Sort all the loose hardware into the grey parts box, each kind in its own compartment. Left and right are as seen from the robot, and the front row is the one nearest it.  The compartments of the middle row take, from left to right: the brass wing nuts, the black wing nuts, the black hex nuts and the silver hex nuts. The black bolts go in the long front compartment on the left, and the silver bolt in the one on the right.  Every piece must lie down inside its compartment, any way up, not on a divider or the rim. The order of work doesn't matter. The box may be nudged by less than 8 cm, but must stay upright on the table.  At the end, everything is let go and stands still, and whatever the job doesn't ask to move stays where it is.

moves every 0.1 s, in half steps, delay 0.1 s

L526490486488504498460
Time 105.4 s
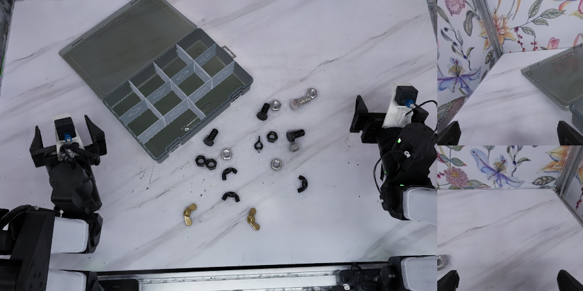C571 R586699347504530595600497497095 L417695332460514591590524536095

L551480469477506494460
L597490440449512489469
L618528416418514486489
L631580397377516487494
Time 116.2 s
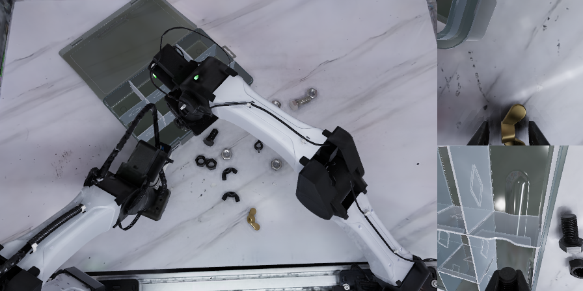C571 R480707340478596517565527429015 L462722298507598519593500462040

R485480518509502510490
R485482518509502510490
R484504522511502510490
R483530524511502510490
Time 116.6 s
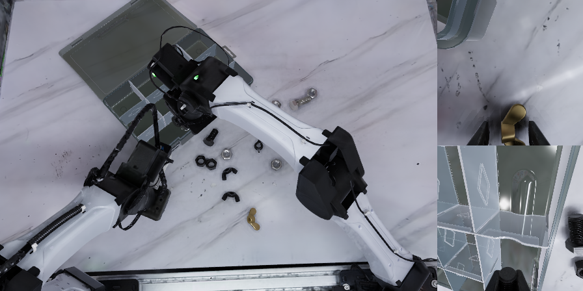C571 R479708341476595520564531430015 L462722298507598519593500462040

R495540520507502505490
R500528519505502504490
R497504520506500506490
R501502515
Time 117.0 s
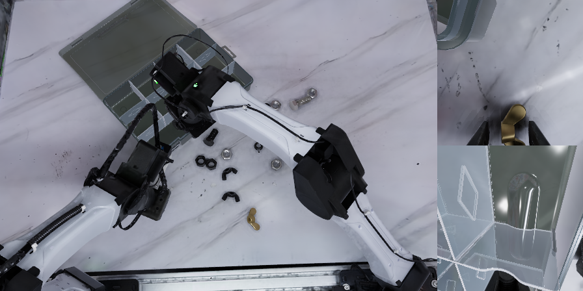C571 R479715343476595521564532430015 L462722298508598519593500462040

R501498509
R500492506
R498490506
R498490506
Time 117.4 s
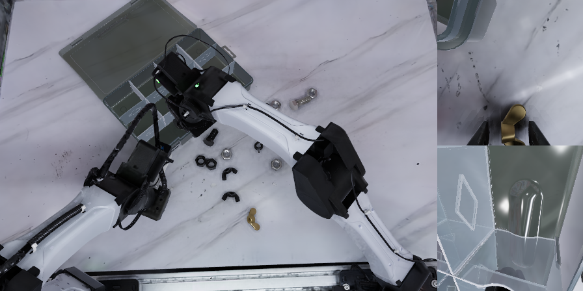C571 R479716343475595521563532430015 L462722298508598519593500462040

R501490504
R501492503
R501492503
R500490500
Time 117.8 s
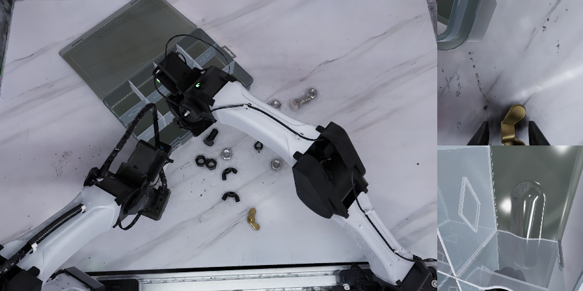C571 R479716344475595521563532430015 L462722298508598519593500462040

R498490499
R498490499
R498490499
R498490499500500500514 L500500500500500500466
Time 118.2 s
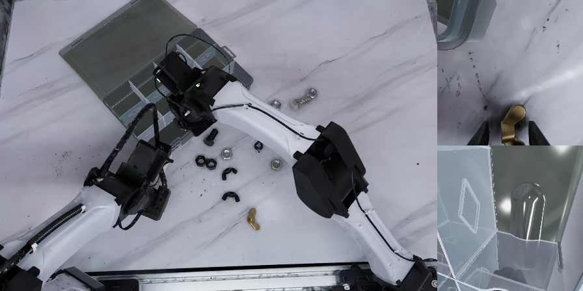C571 R479716344475595521564532430015 L462722298508598519593500462040

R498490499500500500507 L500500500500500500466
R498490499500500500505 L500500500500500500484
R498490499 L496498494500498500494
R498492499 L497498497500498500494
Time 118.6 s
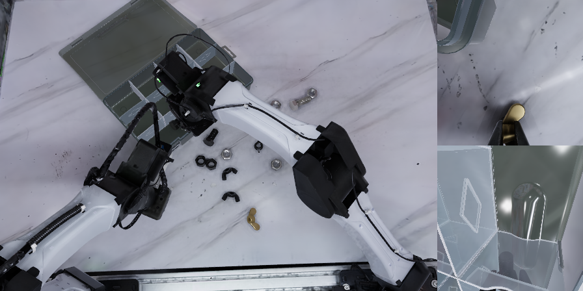C571 R479715344475594522564533430022 L462722299508598519593500462012

R500496500 L497498497500500500494
L497498497
R501468496 L499498497
R501432496 L499496497
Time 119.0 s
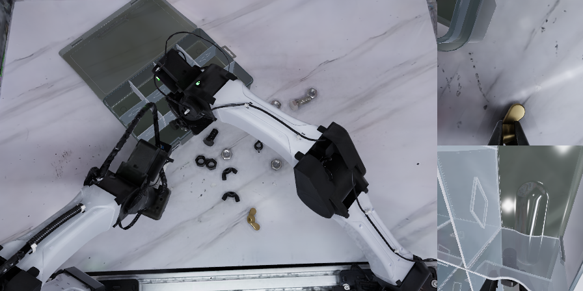C571 R479711344475594522563533430022 L462722298508598519593500462012

R536408487497504497500 L498458495
R577412474490508492500 L496422494
R637468452479516482527 L493380525497510503490
R671506447476522479527 L486364552491522507490
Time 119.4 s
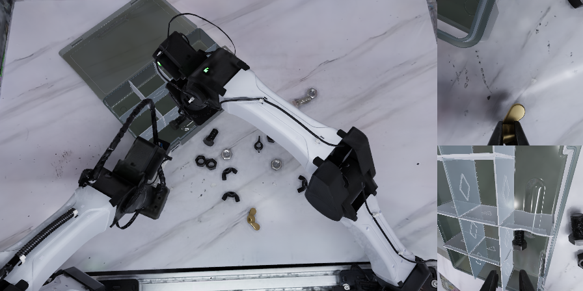C571 R486695342475594523561534429034 L463712300509597521592500461012

R685544441471526475515 L472398592480538514490
R675556446472528478500 L460442615471550522490
R662560454473528480500 L457484629464558524490
R659562456475530481500 L462498635465564522490
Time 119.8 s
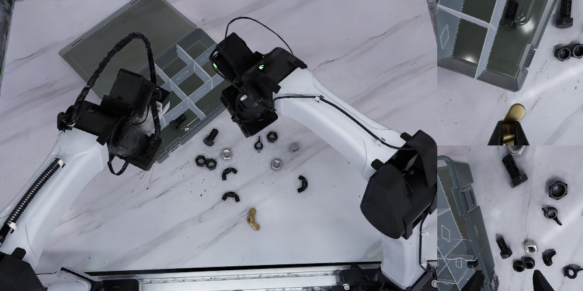C571 R517699333490599511554515417048 L459696324504599514585504448012

R648574463480526485500 L468516610473558516490
R640588464484524486500 L474536582477548511490
R589602476489514490500 L479550524480534508490
R544610488492506493500 L485552499483522505490
